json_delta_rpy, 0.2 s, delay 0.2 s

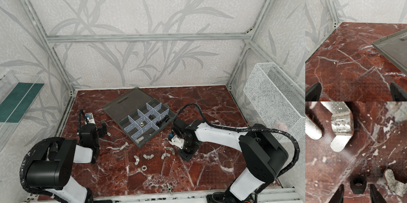R 207 -145 24, -1 0 -100, 72 -70 -1, 35. L 384 342 81, 90 27 -35, 27 -96 -7, 93. Camera -120 36 816, 67 -3 -74, -5 -100 0

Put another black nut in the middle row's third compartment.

{"right": {"position": {"x": -0.3, "y": 0.4, "z": -0.9}, "grip": 0.38}}
